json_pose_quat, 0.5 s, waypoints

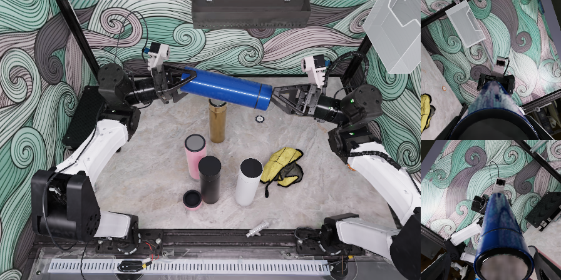R 259 -101 399, 24 96 15, 62 -3 -79, 88. L 305 101 401, 19 -98 10, -45 0 89, 65. Camera -176 46 858, 55 1 -83, 1 -100 -1
{"right": {"position": [0.259, -0.101, 0.399], "rotation": [0.683, -0.639, -0.133, -0.328], "gripper": 0.088}, "left": {"position": [0.305, 0.101, 0.401], "rotation": [0.702, 0.666, -0.089, 0.236], "gripper": 0.065}}

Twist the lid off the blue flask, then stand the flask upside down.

{"right": {"position": [0.261, -0.098, 0.387], "rotation": [0.683, -0.656, -0.129, -0.293], "gripper": 0.089}, "left": {"position": [0.307, 0.102, 0.403], "rotation": [0.702, 0.663, -0.088, 0.246], "gripper": 0.047}}
